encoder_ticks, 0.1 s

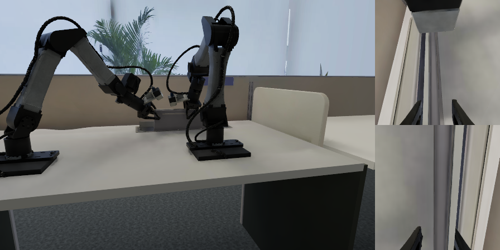R joints 0 78 45 -35 -11 -91, 296 -277 83, 38 19 -91, 92 2 39, 36. L joints -50 116 67 14 21 43, 298 -132 85, 21 -82 -54, -91 3 -41, 36. Camera -734 -39 252, 95 -22 -20, -22 -97 0
2051,2940,2565,1654,1926,1013,36,1484,3368,2810,2204,2291,2543,36

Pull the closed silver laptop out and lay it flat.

2053,2948,2562,1687,1944,1033,0,1484,3380,2819,2215,2275,2535,0
